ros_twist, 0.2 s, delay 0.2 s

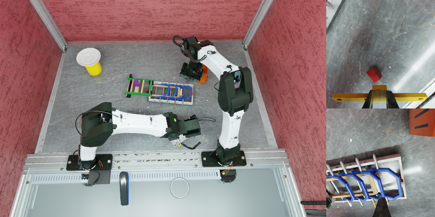R 376 -163 107, 8 11 -99, -36 -93 -13, 0. L 118 -84 70, 37 -10 -92, -79 -55 -26, 17. Camera -195 -17 917, 46 -2 -89, -3 -100 0

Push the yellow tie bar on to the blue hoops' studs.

right_twist: {linear: {x: 0.083, y: 0.090, z: -0.085}, angular: {x: 0.13, y: 0.02, z: 0.31}}
right_gripper: {position: 0.000}
left_twist: {linear: {x: 0.042, y: 0.006, z: 0.003}, angular: {x: -0.25, y: -0.28, z: 0.23}}
left_gripper: {position: 0.000}
